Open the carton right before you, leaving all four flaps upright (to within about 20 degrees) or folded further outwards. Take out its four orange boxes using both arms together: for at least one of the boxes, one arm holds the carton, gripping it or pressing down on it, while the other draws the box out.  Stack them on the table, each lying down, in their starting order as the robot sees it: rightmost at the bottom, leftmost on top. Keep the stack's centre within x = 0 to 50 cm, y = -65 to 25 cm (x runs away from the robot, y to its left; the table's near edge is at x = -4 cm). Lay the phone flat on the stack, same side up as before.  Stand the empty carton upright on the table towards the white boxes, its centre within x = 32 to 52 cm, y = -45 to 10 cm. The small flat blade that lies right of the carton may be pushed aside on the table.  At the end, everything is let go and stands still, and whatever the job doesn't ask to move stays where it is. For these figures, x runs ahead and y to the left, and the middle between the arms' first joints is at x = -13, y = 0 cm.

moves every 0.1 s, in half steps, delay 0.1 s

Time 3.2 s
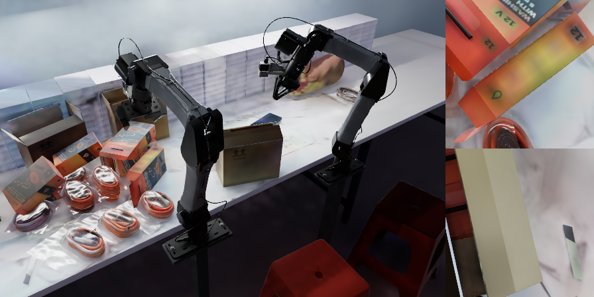C535 R541650532451587495489500599008 L429649489474587541584499555092

R459478445499468511500
R475478467499480511500
R484480478497486510500
R489480486498490508500
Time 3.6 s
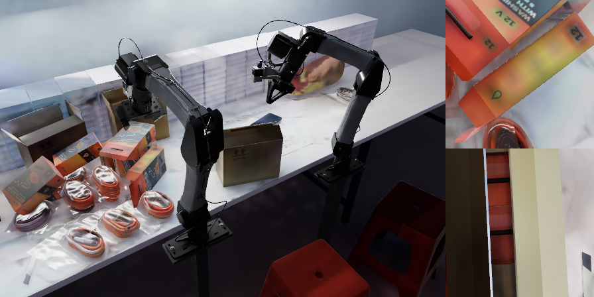C535 R536650525452587489475499597005 L429649489474587541584499555092

R490480488498492508500
R490482488498494508500
R492482489496494507500
R494486490497496505500
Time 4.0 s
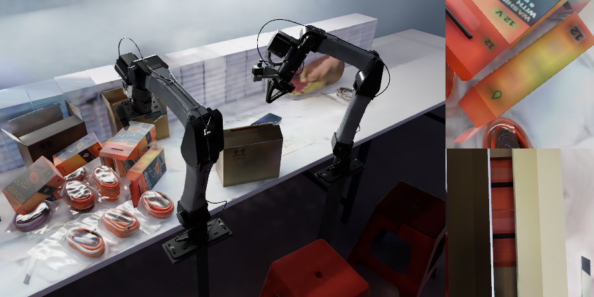C535 R535649525451586488474499596005 L429649489474587541584499555092

R495490493
R497498496
hold
hold
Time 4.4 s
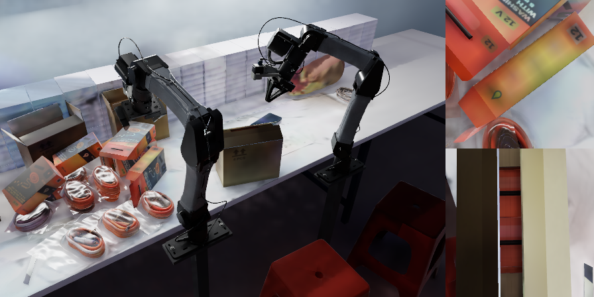C535 R534648523449585486472499596005 L429649489474587541584499555092

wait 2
R471532487504500488500
R442566477508498475500
R423594471512500463496
R419604478514506460500
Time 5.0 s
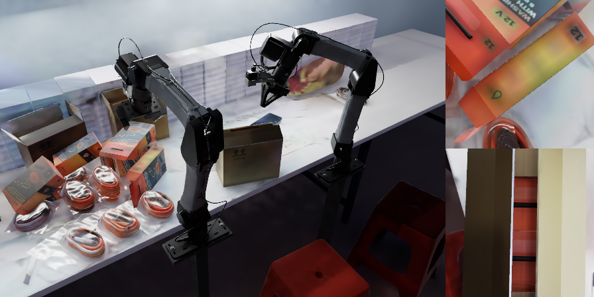C535 R529653519456589484467501594002 L429649489474587541584499555092

R446582492514508473500
R473564504510510485500
R494550512508510497500
R507560513507508495500
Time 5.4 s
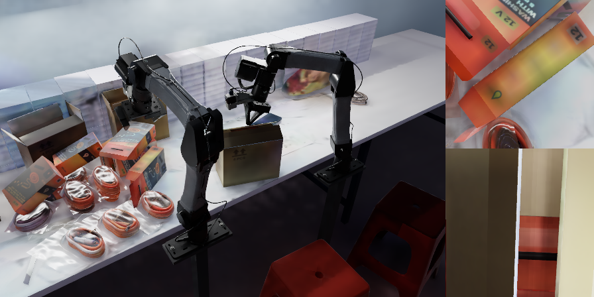C535 R518667515468594487467502594000 L429649489474587541584499555092

R519544512505508494516
R520516510505506496516
R517498506504506500511
R516500508503506499500
